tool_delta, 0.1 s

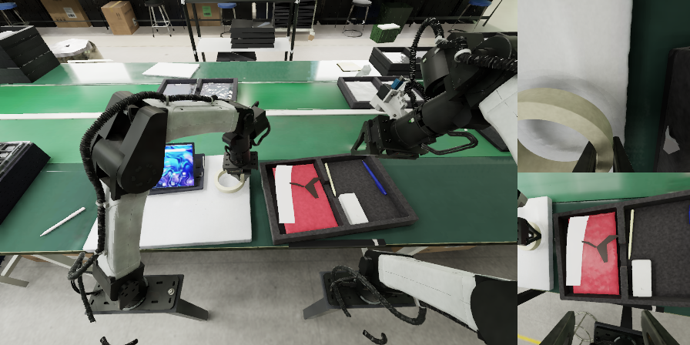R 240 325 316, -25 90 36, 97 23 8, 59. L -54 534 404, 0 100 0, 100 0 2, 14. Camera 588, 0 78 62, 100 0 0

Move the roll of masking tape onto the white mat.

R500500500500500500501 L502501508499500500486
